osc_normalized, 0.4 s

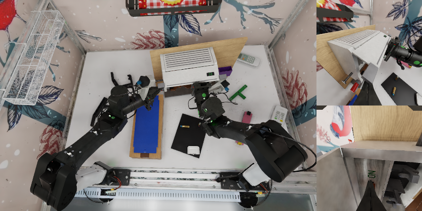R 415 -95 236, 97 16 17, 17 3 -99, 0. L 339 58 231, 57 -80 -19, -81 -59 3, 0. Camera 0 5 853, 39 8 -92, 3 -100 -8

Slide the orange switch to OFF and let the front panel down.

[0.000, 0.000, 0.000, 0.000, 0.000, 0.000, 1.00, -0.002, -0.001, -0.003, -0.006, -0.005, 0.002, 1.00]
